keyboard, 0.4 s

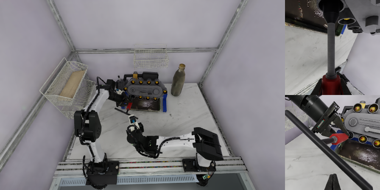R -70 671 345, -34 20 92, 94 -2 35, 0. L -91 688 495, 75 65 9, 60 -74 30, 24. Camera 881, 0 77 64, 100 0 0

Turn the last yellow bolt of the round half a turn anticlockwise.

R> d31 r34 w13 L> d1 s1 x24
